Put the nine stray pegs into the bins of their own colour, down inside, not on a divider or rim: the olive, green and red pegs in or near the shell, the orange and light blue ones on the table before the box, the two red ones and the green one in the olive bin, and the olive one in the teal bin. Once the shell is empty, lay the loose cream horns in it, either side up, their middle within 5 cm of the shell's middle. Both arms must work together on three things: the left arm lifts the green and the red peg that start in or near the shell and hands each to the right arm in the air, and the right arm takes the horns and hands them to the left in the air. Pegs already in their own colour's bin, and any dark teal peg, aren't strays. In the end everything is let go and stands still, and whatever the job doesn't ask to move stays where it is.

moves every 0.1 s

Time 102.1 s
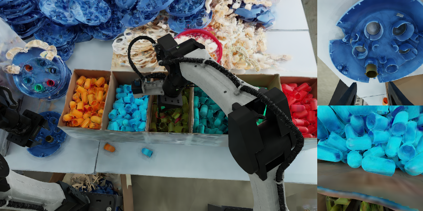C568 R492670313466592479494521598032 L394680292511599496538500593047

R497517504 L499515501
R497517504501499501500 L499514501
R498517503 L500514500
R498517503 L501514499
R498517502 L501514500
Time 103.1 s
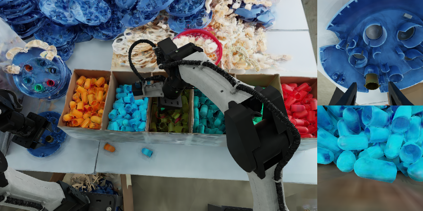C568 R491674313466592479494520598032 L394685292510599497538499593047

R499514501 L501507499
R498513501 L502507498
R498512501 L502507498
R498512502 L502507498
R498512502 L501505500
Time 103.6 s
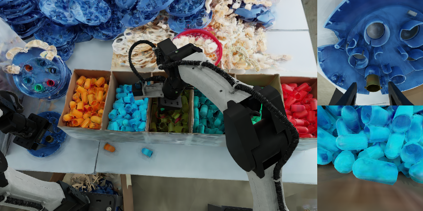C568 R491675313466592478494521598032 L394686292510599496538499593047

R499511501 L500503501
R501509501
R502508502
R502508502
R502508502
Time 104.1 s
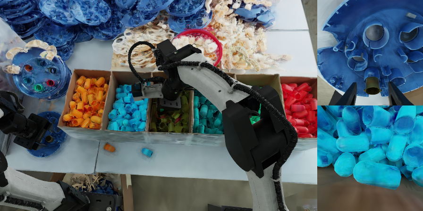C568 R491676313466591478493521597032 L394687292510600497538499593047

R502508502
R502508502
R502508502
R502508502
R502508502
R502508502
R502508502501499499495 L500500499500500499495
R502508502501499499495 L500500499500500499495
R502508502501499499494 L501500500500500499494
R503508503501500498494 L500499500500500500494
R503508503501500498495 L500499500500500500494
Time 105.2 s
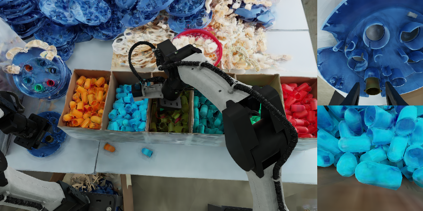C568 R490675313465591477492522597026 L394687292510599497538499593037

R503508503501500498494 L500499500500500500494
R503509503501500498495 L500499500500500500494
R503509503501500497494 L500499500500500500494
R502509501501500497494 L500499500500500500494
R502509501501501497495 L500499500500500500494
